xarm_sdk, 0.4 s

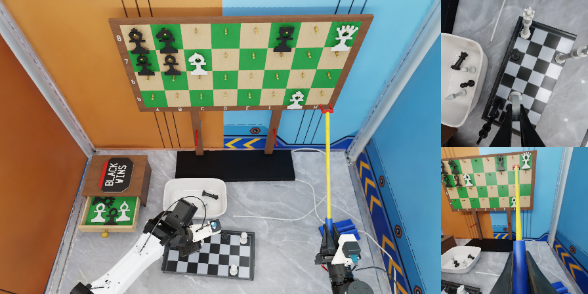R 292 -304 324, 99 7 9, 7 -100 -2, 18. L 317 72 129, 19 -35 -92, -95 -30 -8, 11. Camera 4 -18 1129, 57 1 -82, 1 -100 -1
right.set_servo_cartesian([292.5, -304.1, 324.1, -10.8, -84.5, -165.1])
right.set_gripper_position(163)
left.set_servo_cartesian([317.0, 71.6, 129.1, -174.7, -22.7, -74.6])
left.set_gripper_position(103)

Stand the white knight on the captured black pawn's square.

right.set_servo_cartesian([292.5, -304.0, 324.0, -11.1, -84.7, -164.8])
right.set_gripper_position(0)
left.set_servo_cartesian([322.3, 87.6, 100.2, -178.0, -19.8, -71.3])
left.set_gripper_position(64)
